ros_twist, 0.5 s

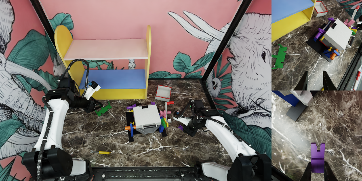R 220 -261 106, 15 13 -98, 75 -66 3, 19. L 298 232 268, 34 -64 -69, -67 -68 30, 25. Camera -112 36 878, 64 0 -77, -1 -100 0

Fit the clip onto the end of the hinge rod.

right_twist: {linear: {x: 0.056, y: 0.041, z: 0.099}, angular: {x: 0.08, y: -0.12, z: 0.10}}
right_gripper: {position: 0.000}
left_twist: {linear: {x: 0.030, y: -0.055, z: -0.015}, angular: {x: -0.10, y: 0.02, z: -0.15}}
left_gripper: {position: 0.024}
